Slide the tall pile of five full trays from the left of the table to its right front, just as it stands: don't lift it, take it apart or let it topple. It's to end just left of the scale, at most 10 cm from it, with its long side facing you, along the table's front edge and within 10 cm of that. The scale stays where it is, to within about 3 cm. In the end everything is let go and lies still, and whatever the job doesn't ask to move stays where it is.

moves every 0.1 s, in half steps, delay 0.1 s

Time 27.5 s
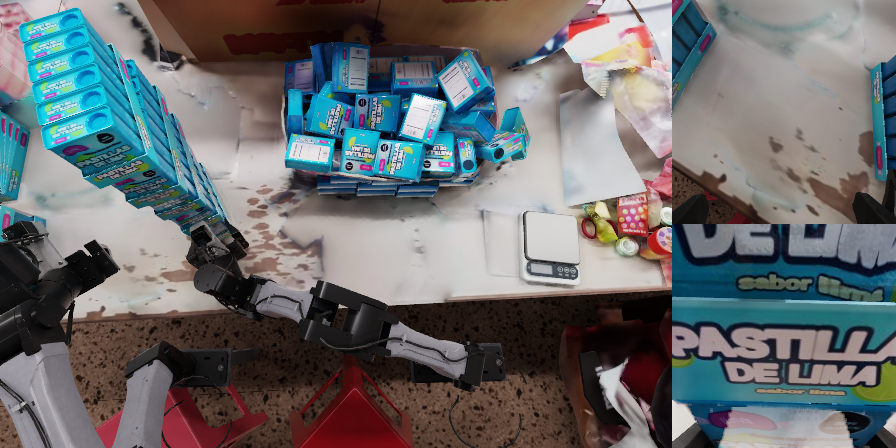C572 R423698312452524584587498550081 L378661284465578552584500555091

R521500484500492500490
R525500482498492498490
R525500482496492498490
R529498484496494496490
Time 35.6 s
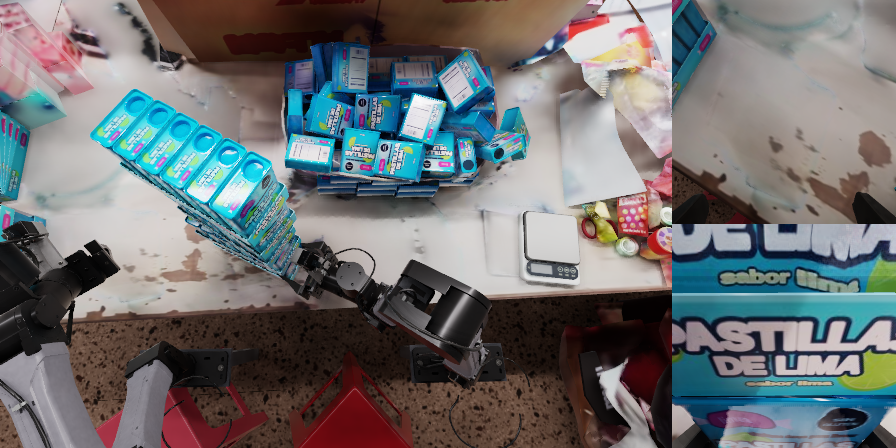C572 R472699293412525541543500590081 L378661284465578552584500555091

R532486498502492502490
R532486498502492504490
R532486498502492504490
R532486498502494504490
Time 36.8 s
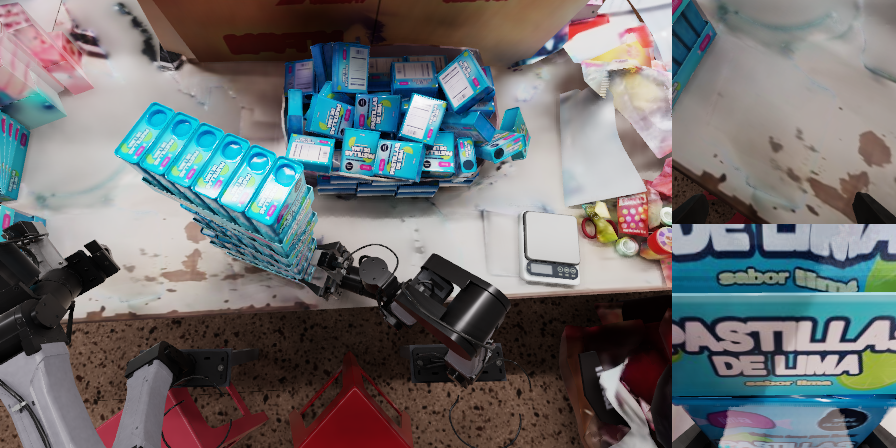C572 R482699291409525534535500594081 L378661284465578552584500555091

R534484501502494504490
R534484501502494504490
R534484501502496504490
R534486501502496504490
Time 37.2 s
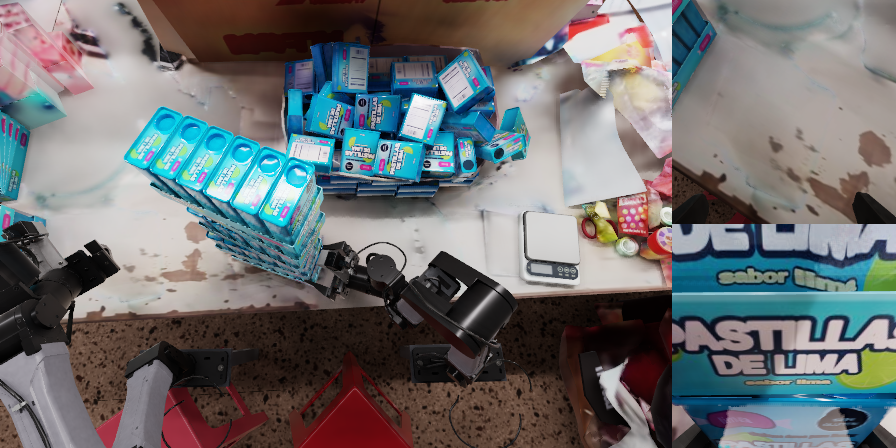C572 R486699291408525531532500595081 L378661284465578552584500555091

R534486501502496504490
R534484501502496504490
R534484501502496504490
R534484503502496504490
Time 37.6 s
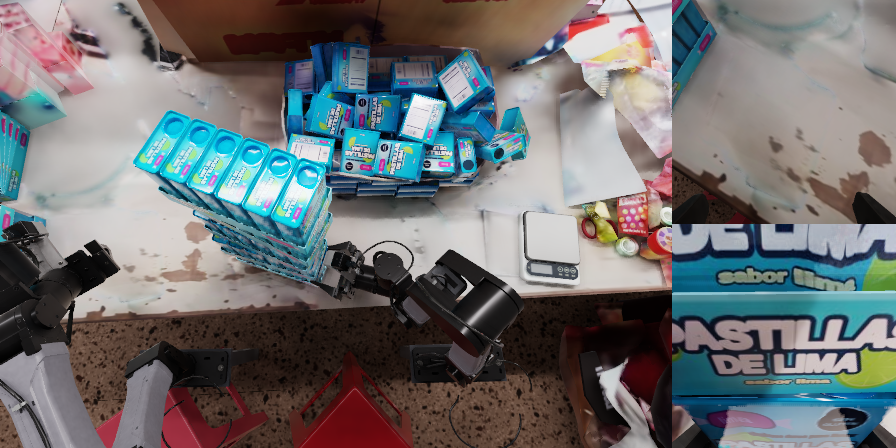C572 R488699290408525529530500595081 L378661284465578552584500555091

R526484502
R526486502
R526488502502496504490
R518490501502498504490
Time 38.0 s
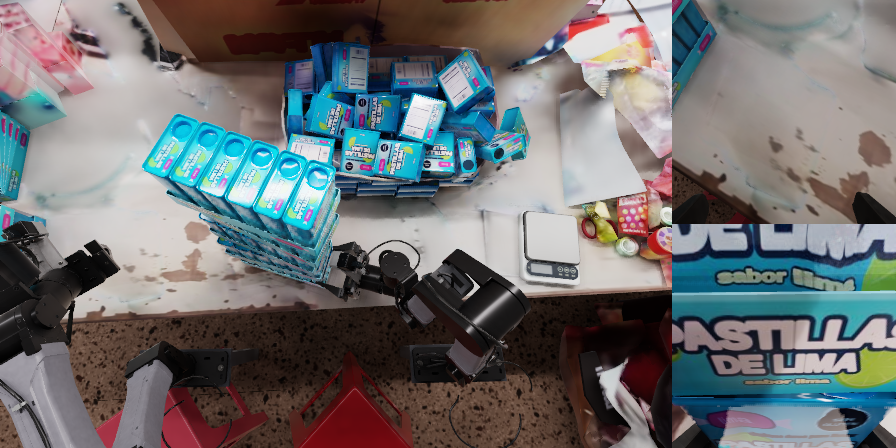C572 R491699290407525528529500596081 L378661284465578552584500555091

R508492501
R504496500
R504496500
R504496500
R506496500
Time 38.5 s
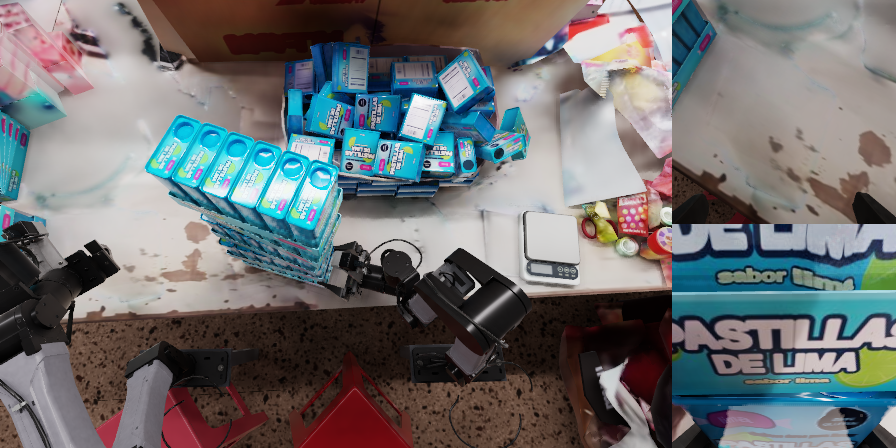C572 R492699290407525527528500596081 L378661284465578552584500555091

R506494502
R506496502
R506496500
R504496500
R504496500
R504496500
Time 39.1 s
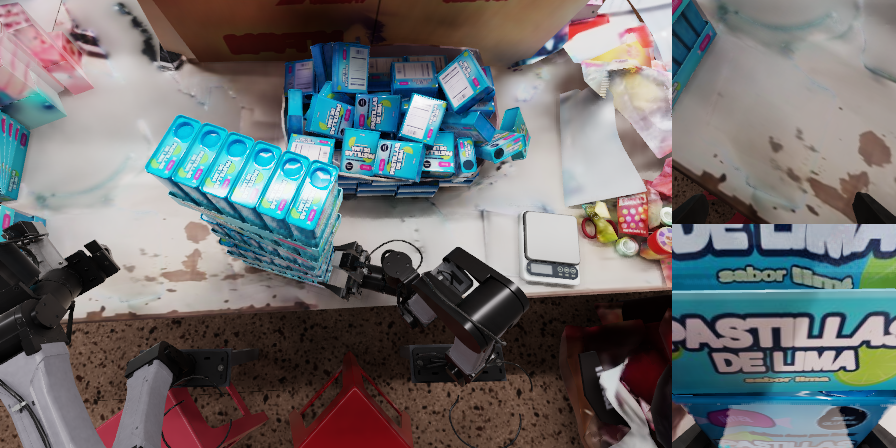C572 R492699290407524527528500596081 L378661284465578552584500555091

R504494500
R504494500
R502494502
R502494502
R508492503
R514494501
R518492501502498502490
R522490502
R524490502502496502490
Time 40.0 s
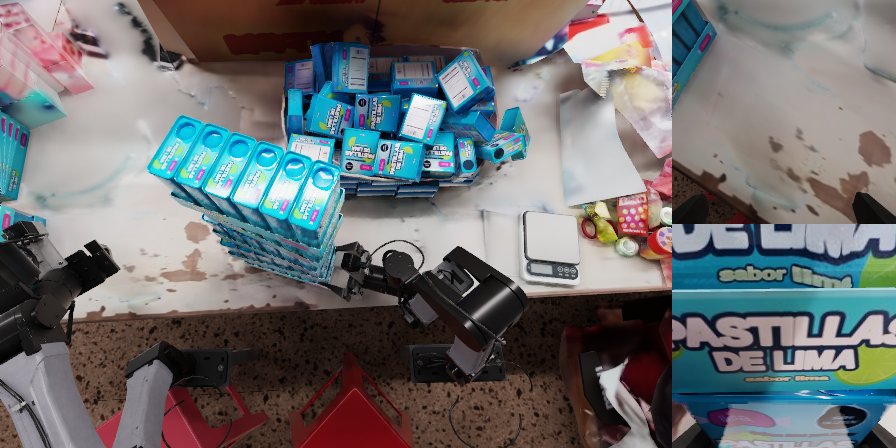C572 R493699290407524527528500596081 L378661284465578552584500555091

R524490504
R524490504502496500490
R522490504
R524488504502496500490
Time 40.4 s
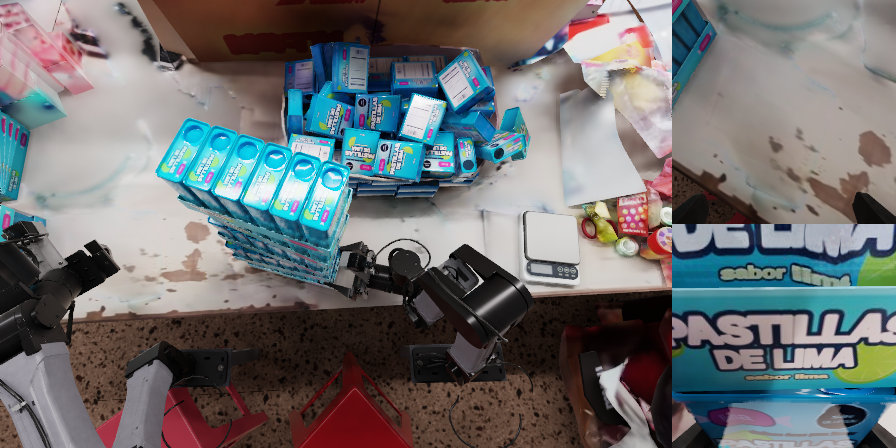C572 R495699290406523525526500597081 L378661284465578552584500555091

R524488504
R526490502500496500490
R526490500500496500490
R526490502500494500490
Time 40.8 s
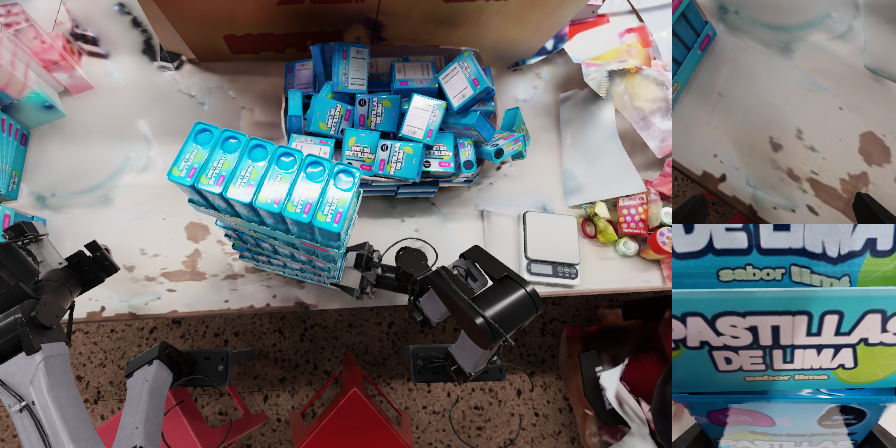C572 R499699289406524524525500597081 L378661284465578552584500555091

R526490502
R524488502
R524488502500494502490
R524488502
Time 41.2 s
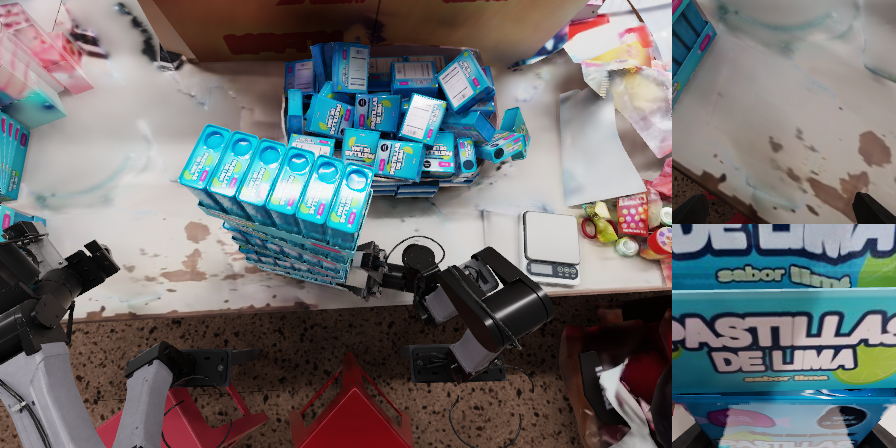C572 R502699289406524522523500597081 L378661284465578552584500555091

R524488502502494502490
R524488502502494502490
R524488502502494502490
R526488502502494502490
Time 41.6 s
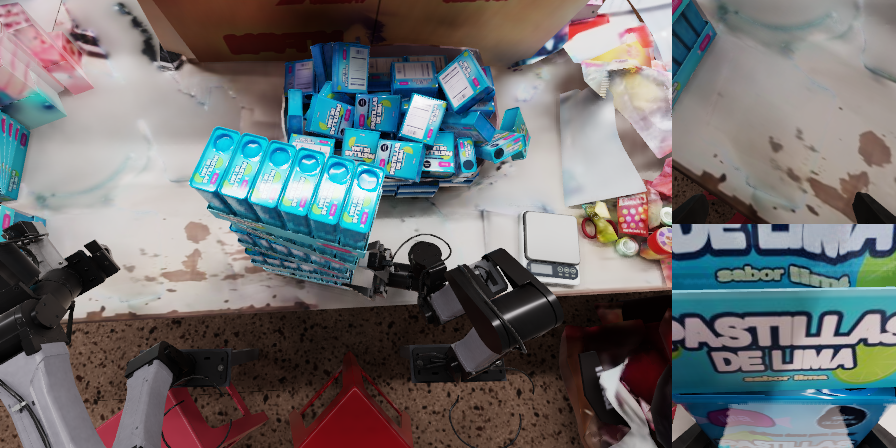C572 R505699289405524520521500598081 L378661284465578552584500555091

R526488502500494502490
R524488500500494502490
R524486500502494502490
R524486502502494502490
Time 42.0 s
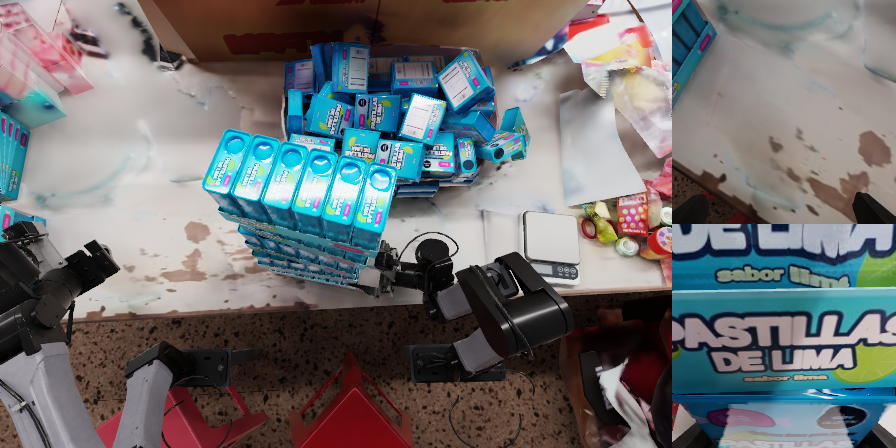C572 R509699289405524519519500598081 L378661284465578552584500555091

R524486500502492502490
R524486502502492502490
R522486502502492502490
R522486502502492502490
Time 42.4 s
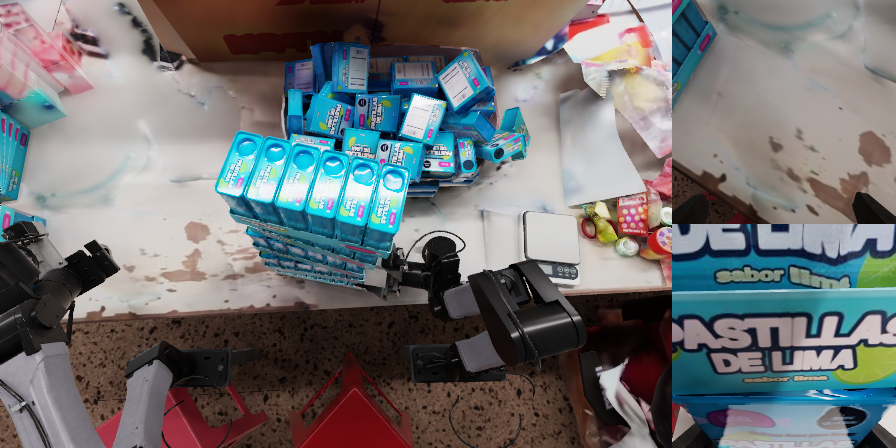C572 R512699289405525518519500598081 L378661284465578552584500555091

R522486502502490504490
R522486502502490504490
R522486502502490504490
R522486502502492504490
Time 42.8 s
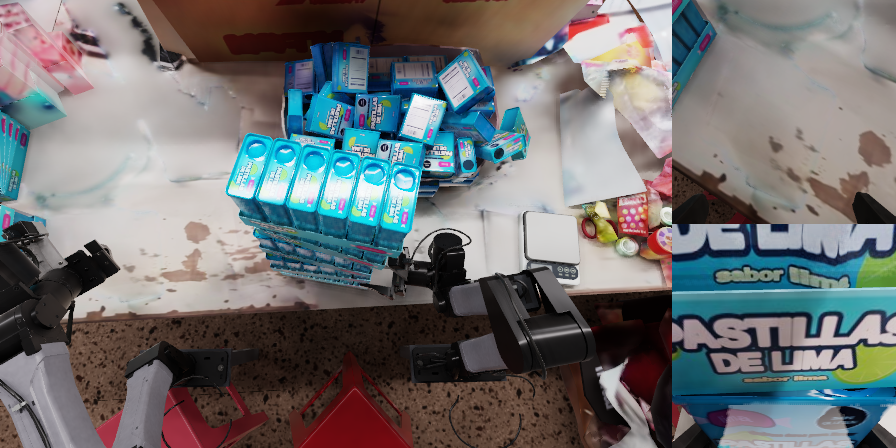C572 R516699289404525516516500599081 L378661284465578552584500555091

R524486502502492502490
R524486502502492502490
R524486500502492502490
R524486500502492504490
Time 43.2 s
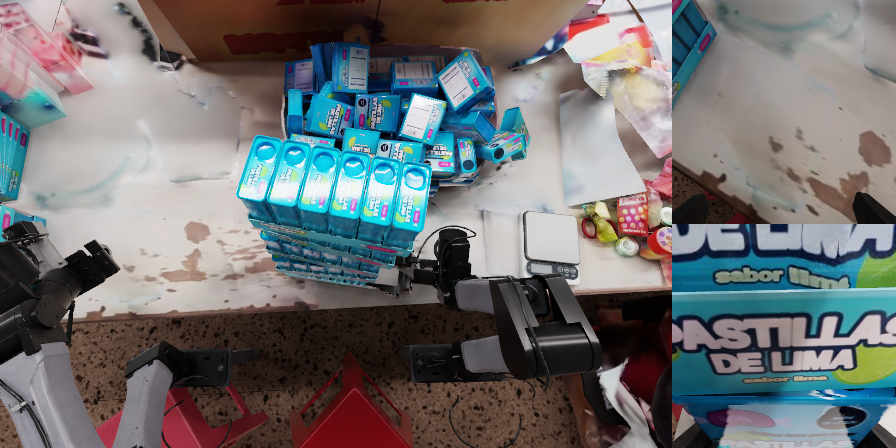C572 R519699290404525514514500599081 L378661284465578552584500555091

R526486500502492504490
R526486498502494504490
R526486498502494502490
R524486496
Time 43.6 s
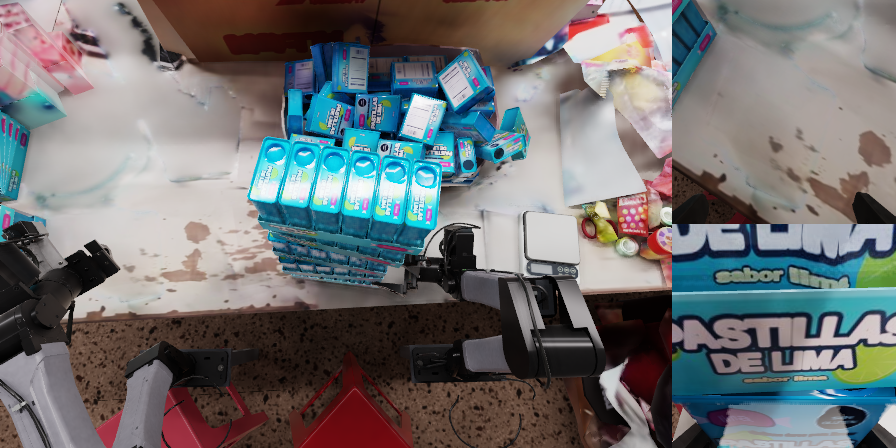C572 R522699290404525512512500599081 L378661284465578552584500555091

R524484496
R518484495
R514484497502496504490
R510484497502496506490
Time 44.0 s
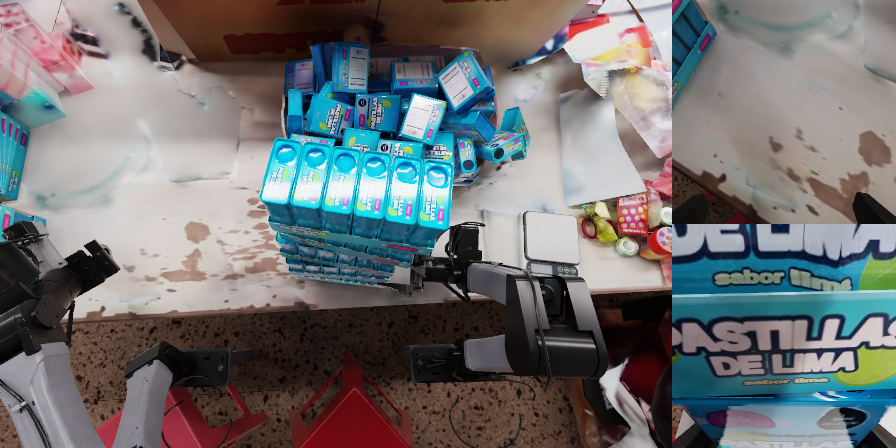C572 R525699290404526511512500599081 L378661284465578552584500555091

R502488498504496506490
R496492498504498506490
R496492498502498506490
R496492496
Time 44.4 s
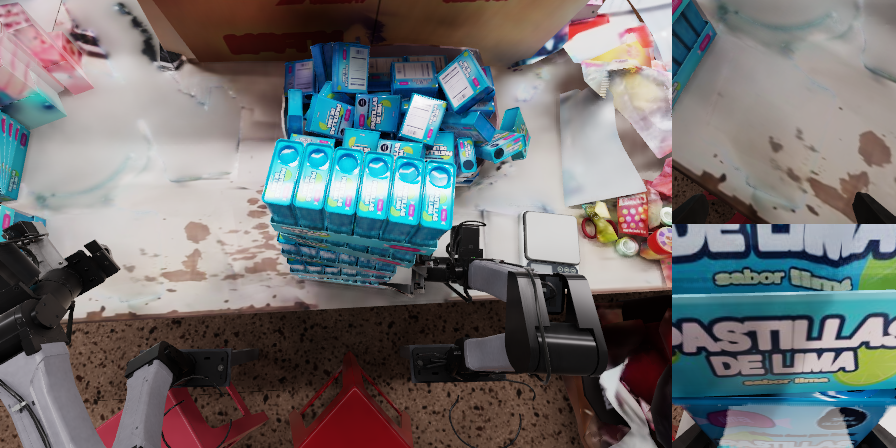C572 R525699290404525511512500599081 L378661284465578552584500555091

R496492496
R496492496
R496492496
R496492496
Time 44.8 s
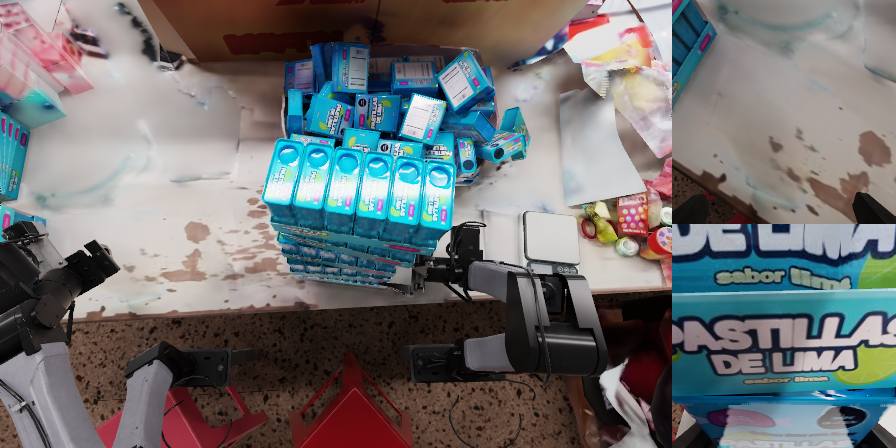C572 R525699290404525511512500599081 L378661284465578552584500555091

R496492496
R496492496
R496492496
R496492498
R496492496
R496492496
R496492498
R496492496
R504494498500502502514
R512496499498506502512
R512496499496508502510
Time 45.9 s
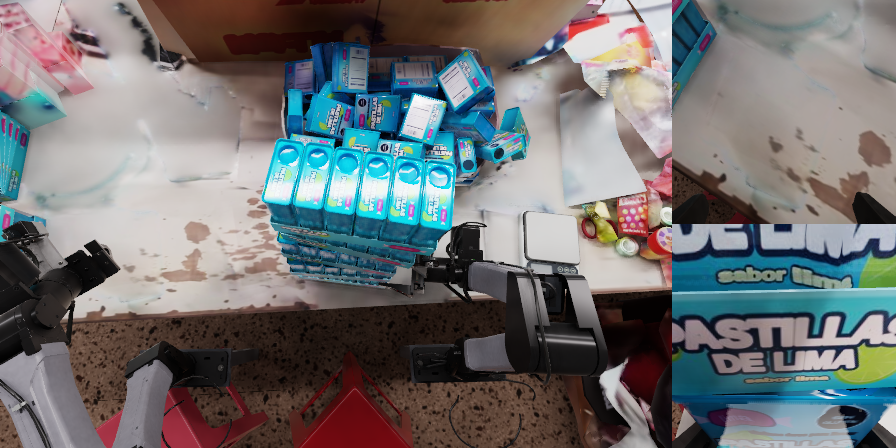C572 R525699290404525512512500599086 L378661284465578552584500555091

R512494501496506502500
R518490499498510502500
R528486498498516502500
R542484495500524502500
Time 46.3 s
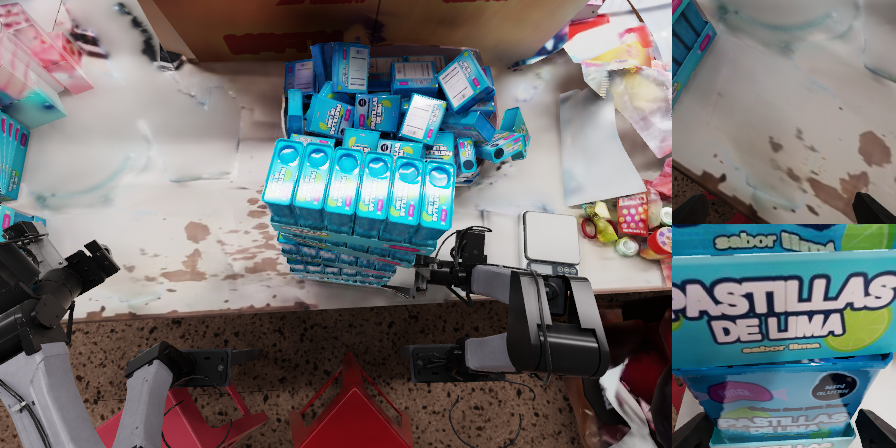C572 R528700290405525517518501598090 L378661284465578552584500555091

R548480496504530500500
R552482498506532498500
R552482498506532494500
R554484506503528484500
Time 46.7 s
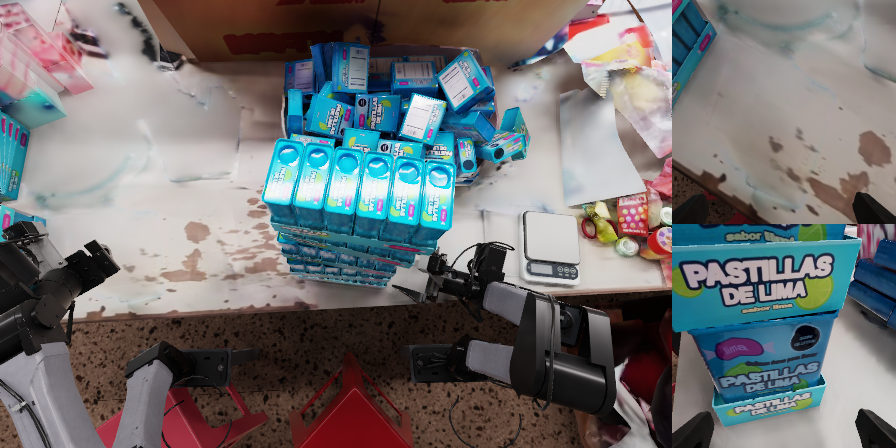C572 R538698290411525538538496592090 L378661284465578552584500555091

R556484506500526476500
R544484497488516469500
R537482491477508464500
R519476483467496465500
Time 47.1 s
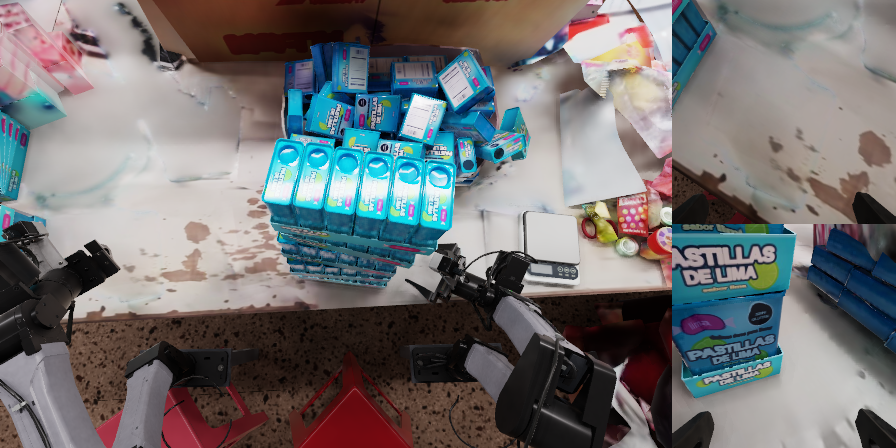C572 R547696293422537550549487586090 L378661284465578552584500555091

R506476472458490469500
R493480459454486474500
R486480453456484477500
R487482457434514501500
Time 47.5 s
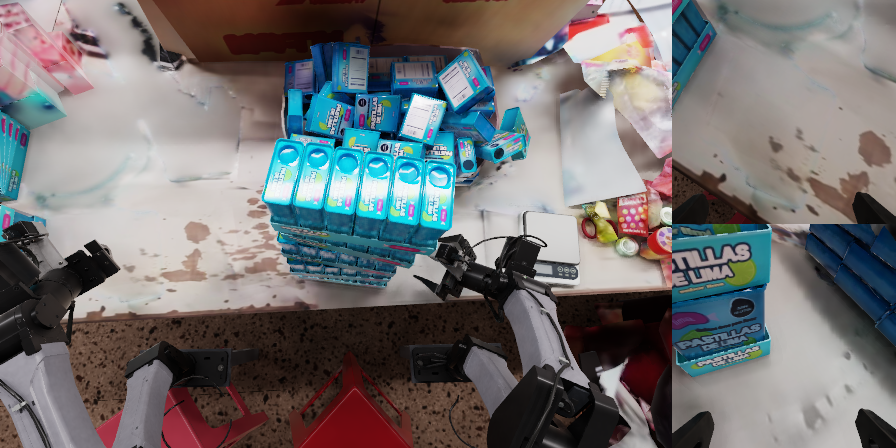C572 R549693293428556541545493589090 L378661284465578552584500555091

R491484465414544525500
R492486471394572542500
R492484477386586551500
R493480483382594553500
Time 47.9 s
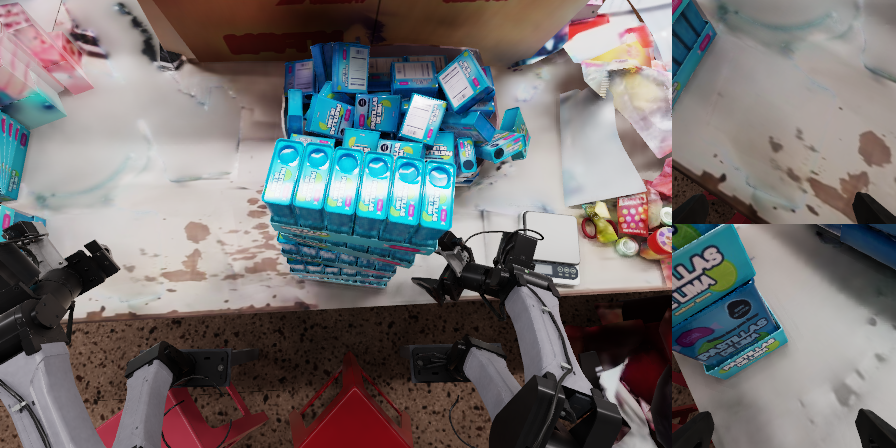C572 R548694290430562535561527575090 L378661284465578552584500555091

R493478487379596555500
R493478489379598557500
R493476491381598557500
R493476491381598557500
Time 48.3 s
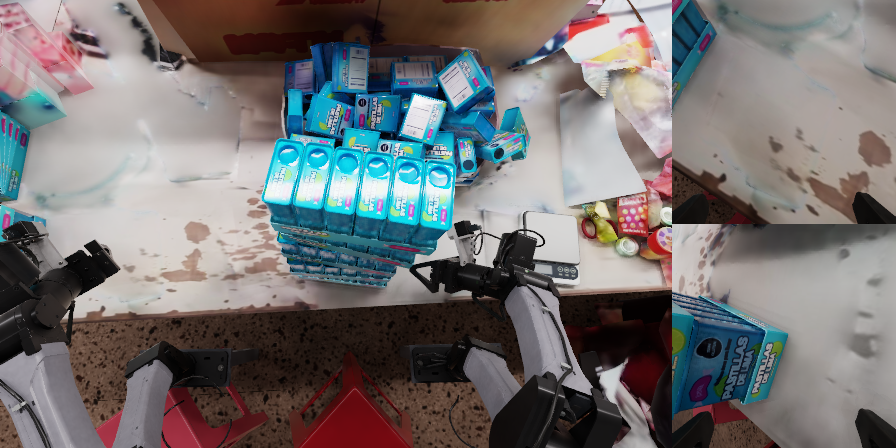C572 R549695289430563535568573505090 L378661284465578552584500555091

R493476491381598557500
R493476491379600557500
R493478491379600557500
R492478493379600557500
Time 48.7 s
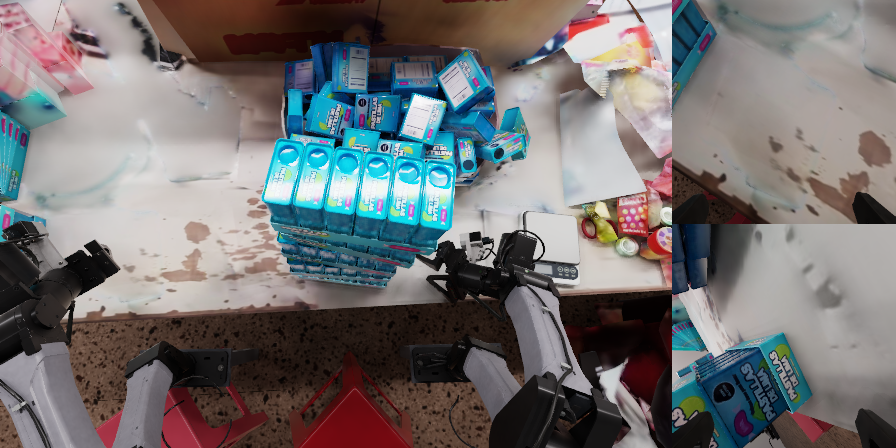C572 R548695289430563534539574444090 L378661284465578552584500555091

R492476493379600557500
R494478494381598557500
R494478494381598557500
R490476493419568534500
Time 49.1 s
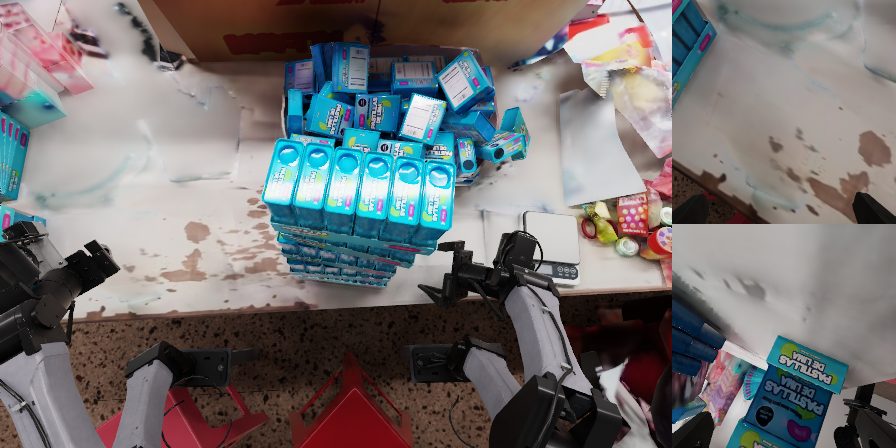C572 R548695288430563534479527406090 L378661284465578552584500555091

R488476495457538511500
R486472499491510487500
R488470501512496473500
R480488504513496481500
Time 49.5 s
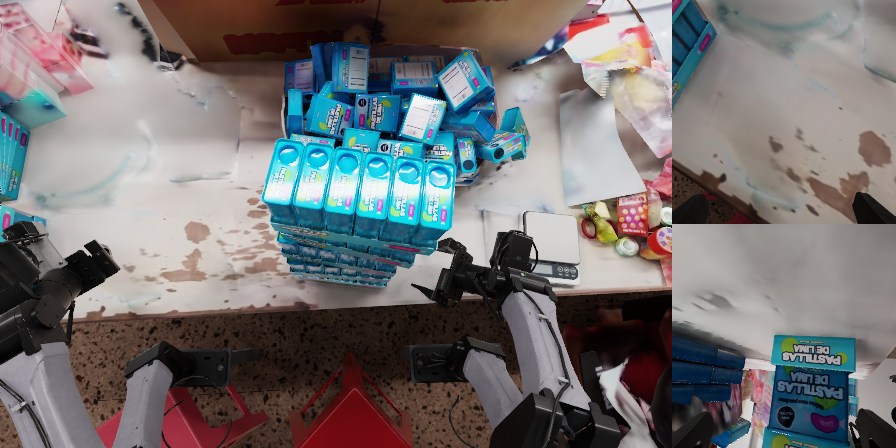C572 R546693288433566534466513407090 L378661284465578552584500555091

R476502504511500493500
R480512500
R480510498495502508500
R482500505495498510500
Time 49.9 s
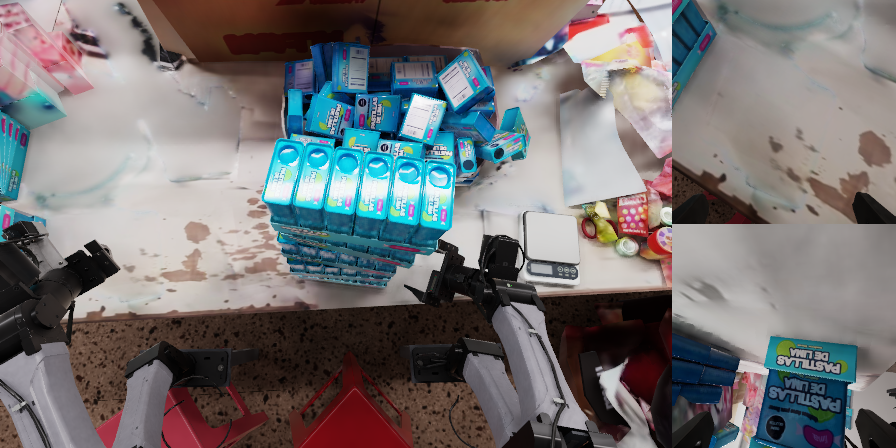C572 R543695288435567536467518407090 L378661284465578552584500555091

R478500502493496512500
R474500496491494513500
R477494492493494512500
R475490492493490512500
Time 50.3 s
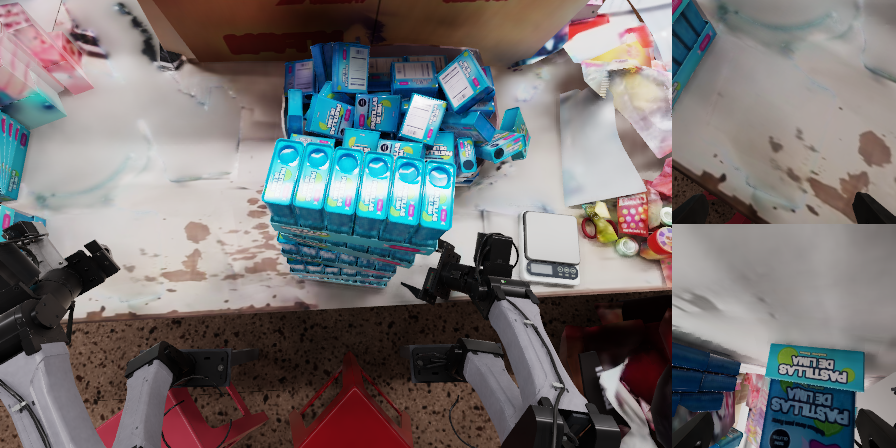C572 R541697289434567535466515407090 L378661284465578552584500555091

R471490490493488512500
R469490490491486511500
R473486492493488510500
R478482494495490510500
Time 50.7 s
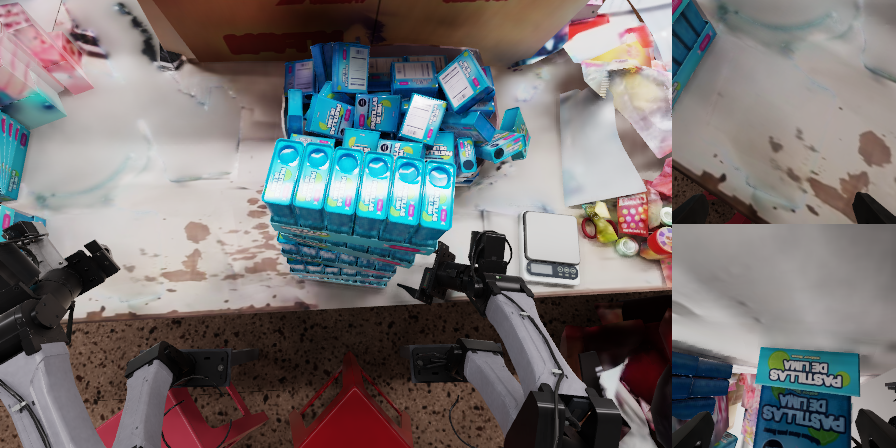C572 R539699289431566530469510406090 L378661284465578552584500555091

R484476499499492508500
R486476499499494508500
R486474499500494506500
R488474499500494506500
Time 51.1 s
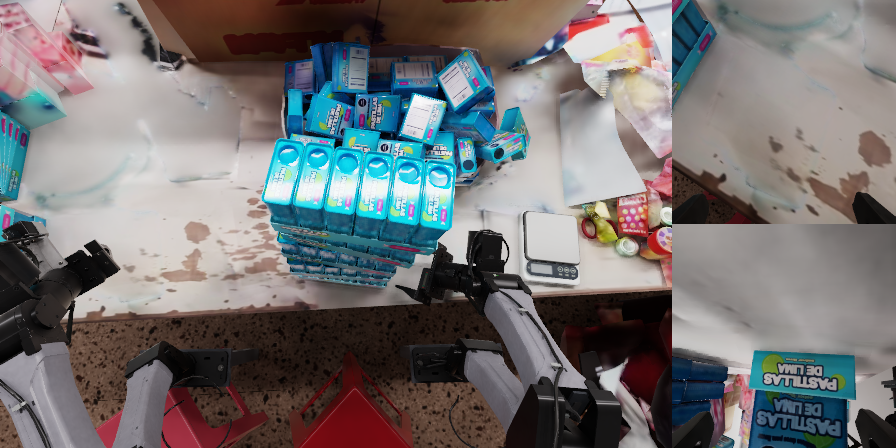C572 R538699289430566528470509405090 L378661284465578552584500555091

R490478499500494506500
R492486495
R495496490
R497500490
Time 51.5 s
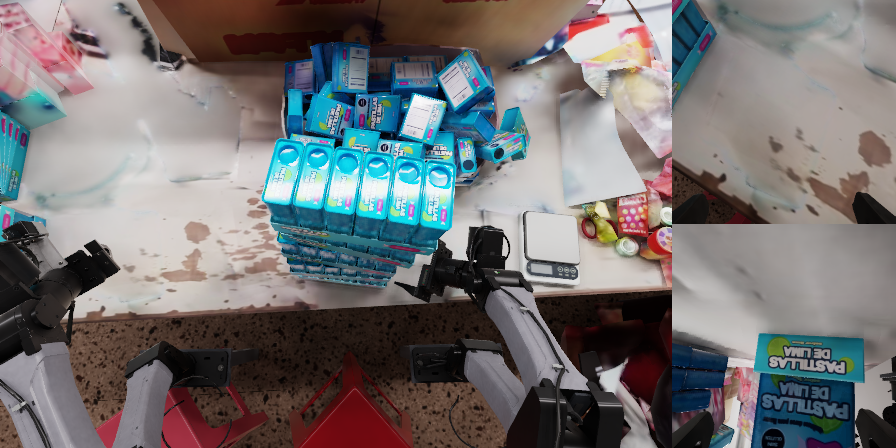C572 R537696290428564528471509405090 L378661284465578552584500555091

R500500496
hold
hold
hold
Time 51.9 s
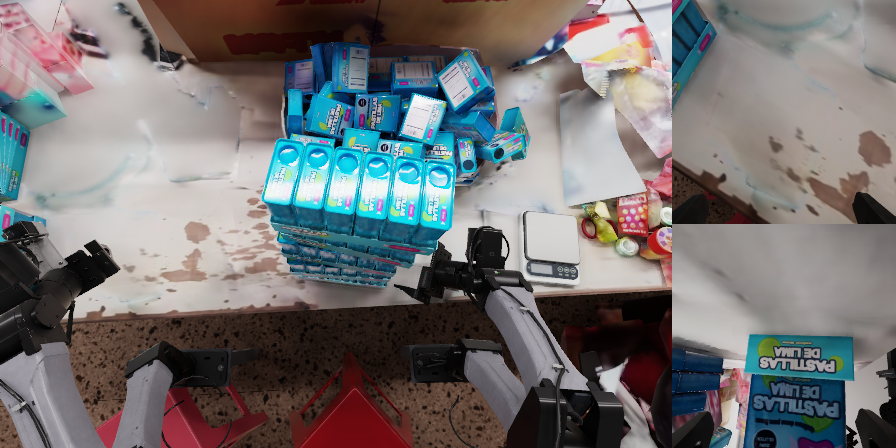C572 R537696288428564526472507404090 L378661284465578552584500555091

hold
hold
R492502501500496500500
R484504499496492500500
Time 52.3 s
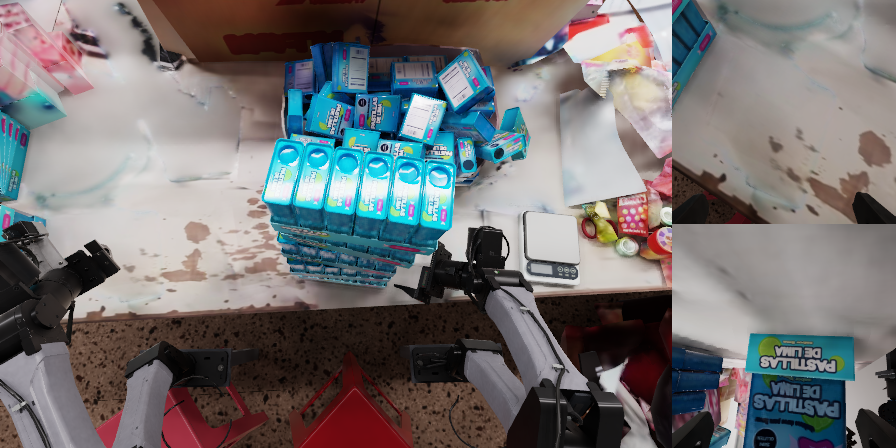C572 R537696288428564526473508404090 L378661284465578552584500555091

R474506500492486499500
R472510500490486499500
R478512500490490499500
R482510499492492499500
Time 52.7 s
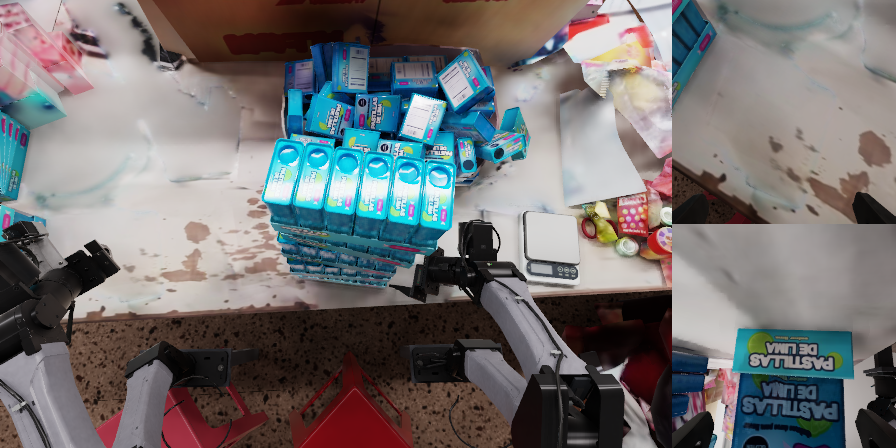C572 R532697288426565518481505402090 L378661284465578552584500555091

R484508501494492500500
R482508503494492498500
R484508501494494498500
R486508501494494498500
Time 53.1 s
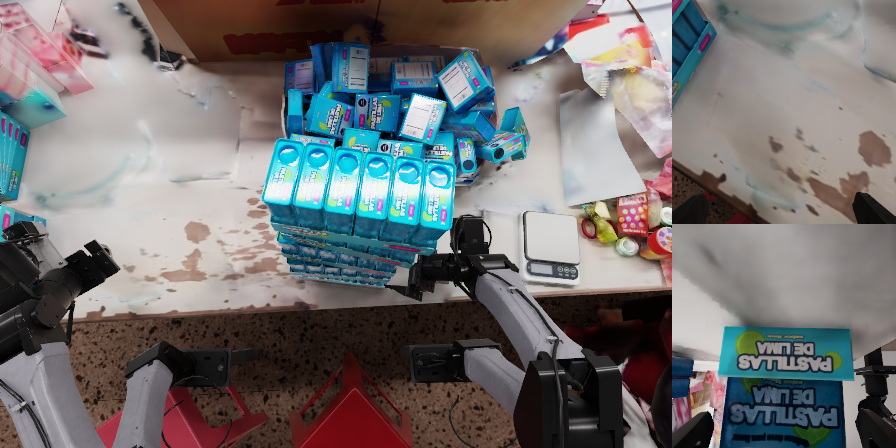C572 R529697288425565513486503401090 L378661284465578552584500555091

R488508505494494498500
R490508505494496498500
R494510502
R500510498
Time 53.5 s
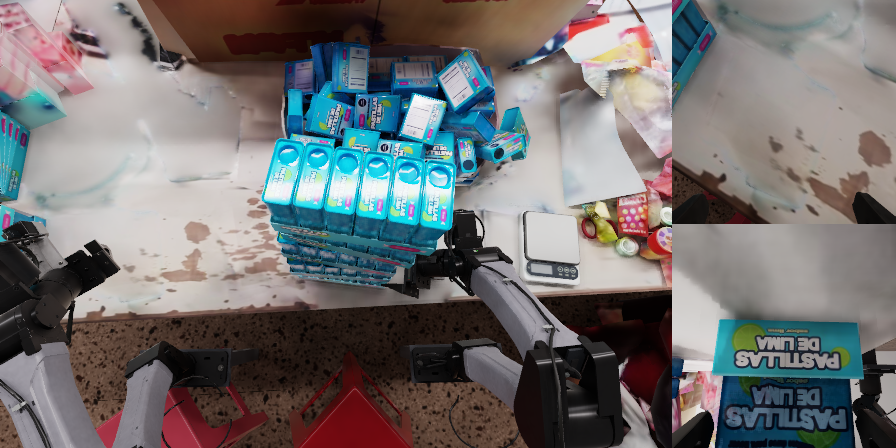C572 R527697289425565509490502401090 L378661284465578552584500555091

R502510498
R502510498
R502510498
R502508498
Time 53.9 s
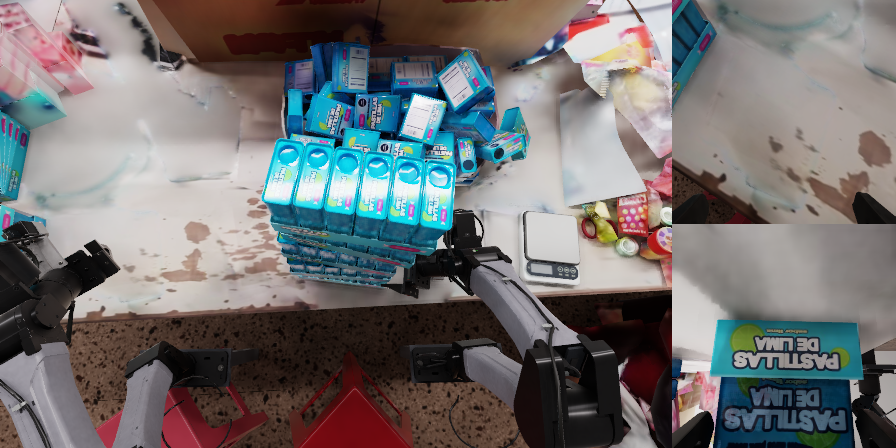C572 R527697289425565509490502401090 L378661284465578552584500555091

R502506498
R502506500
R502504500
R502504500
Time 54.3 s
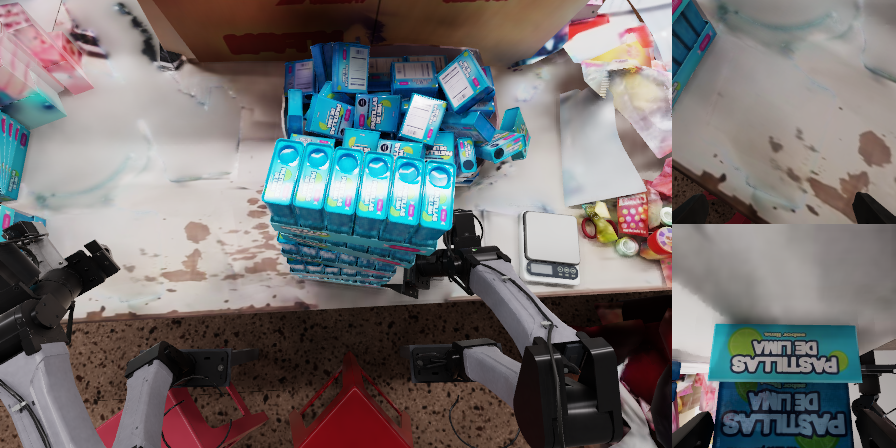C572 R527697289425565508490501401090 L378661284465578552584500555091

hold
hold
R502502500500502500473
R502502500500502500473
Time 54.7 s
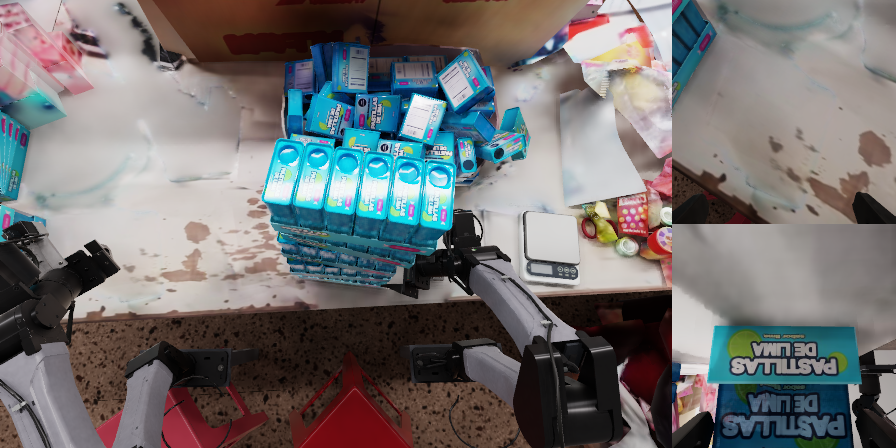C572 R527698289425566508490501401085 L378661284465578552584500555091

R500502500500500500484
R500502500500500500484
R500502500500500500484
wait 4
R508502499500500496490
R516502497498500494490
R524502498499500492490
R528502496499500490490
R535502495499498488490
R540502495499498486490
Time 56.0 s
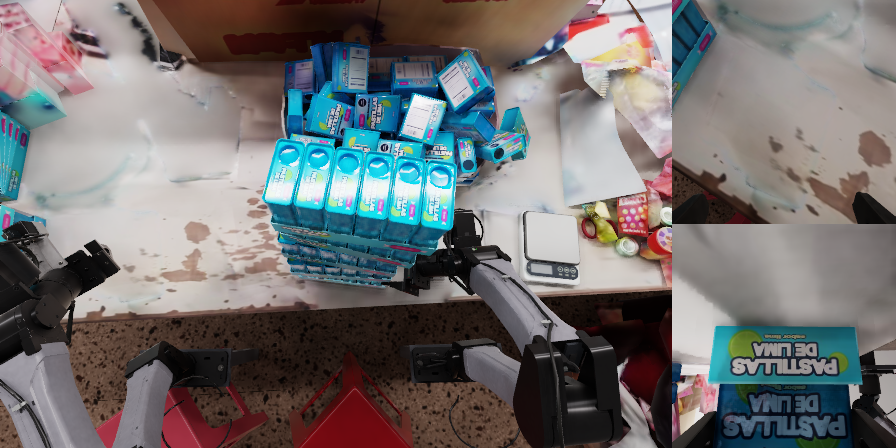C572 R528698289425566508490501401081 L378661284465578552584500555091

R542502495499498486490
R544502495499500484490
R546502496499500484490
R548502496499500486490
